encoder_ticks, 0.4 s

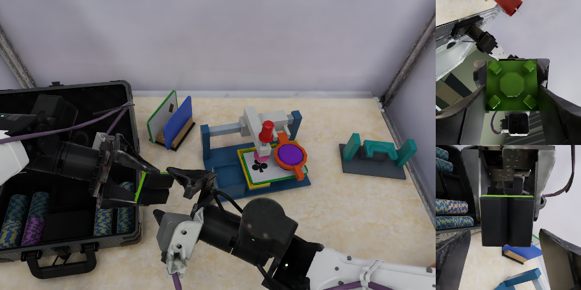R joints 57 87 42 47 -8 -47, 262 85 246, 42 90 3, 63 -31 71, 77. L joints -5 93 76 -61 64 -50, 278 118 250, 1 -90 -43, 61 -34 72, 56. Camera 8 5 719, 61 -2 -79, -1 -100 2
2697,3040,2523,2585,1958,1517,77,1991,3101,2908,1359,2773,1475,56

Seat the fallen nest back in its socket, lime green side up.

2621,2821,2533,2230,2016,1690,68,1957,3131,2936,1425,2748,1555,14
